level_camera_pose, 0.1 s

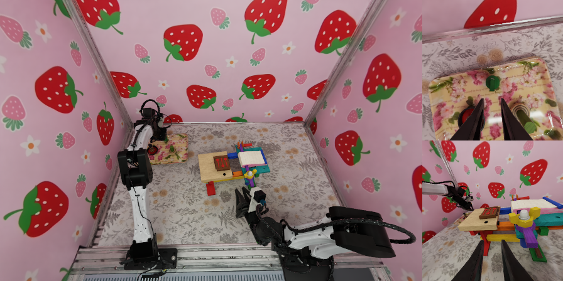R 118 706 311, -34 0 94, 91 23 33, 30. L -284 815 689, 6 88 48, 99 0 -13, 28. Camera 893, 0 78 63, 100 0 0
R530676328466500594591523533030 L429704422506588548599500487028

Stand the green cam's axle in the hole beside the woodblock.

L429708425508587549599500484028
